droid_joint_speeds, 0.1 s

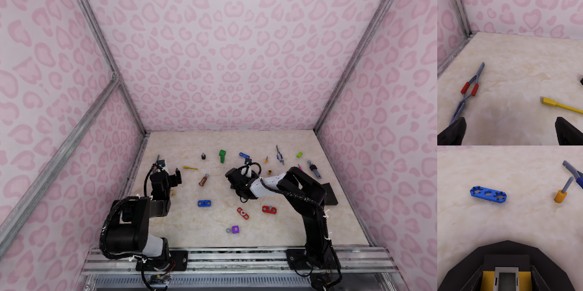R joints 46 118 61 4 50 44, 396 -79 31, 81 -26 -52, -28 -96 3, 40. L joints 1 84 18 44 -6 -3, 372 330 94, 92 13 -37, 15 -99 2, 92. Camera -133 67 872, 66 0 -75, -1 -100 -1

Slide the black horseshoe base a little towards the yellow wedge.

[0.02, 0.03, 0.00, 0.27, -0.23, -0.32, 1.00, 0.00, 0.00, 0.00, 0.00, 0.00, 0.00, 0.00]
